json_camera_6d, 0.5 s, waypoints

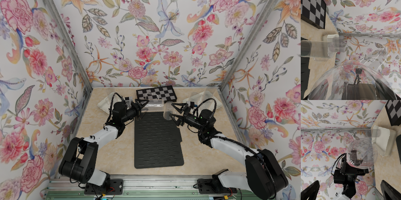R 122 57 780, -83 -42 37, 0 66 75, 91. L -22 32 829, 80 -39 46, 7 -70 -72, 73. Camera 901, 0 -64 -77
{"right": {"position": [0.122, 0.057, 0.780], "rotation": [0.564, -0.620, 0.545, -0.001, 0.660, 0.751], "gripper": 0.091}, "left": {"position": [-0.022, 0.032, 0.829], "rotation": [-0.602, -0.602, 0.525, 0.072, -0.695, -0.715], "gripper": 0.073}}

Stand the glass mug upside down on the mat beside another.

{"right": {"position": [0.123, 0.053, 0.775], "rotation": [0.571, -0.630, 0.526, -0.001, 0.640, 0.768], "gripper": 0.092}, "left": {"position": [-0.013, 0.021, 0.810], "rotation": [-0.579, -0.618, 0.532, 0.011, -0.658, -0.753], "gripper": 0.032}}
